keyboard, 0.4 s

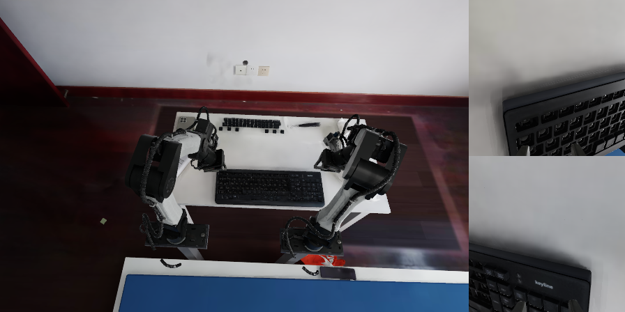R 339 886 464, -42 90 13, 90 43 -4, 29. L -46 890 459, 43 90 4, 90 -43 -3, 29. Camera 952, 1 87 50, 100 -1 0

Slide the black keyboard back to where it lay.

R> d6 f7 s8 L> f6 s7
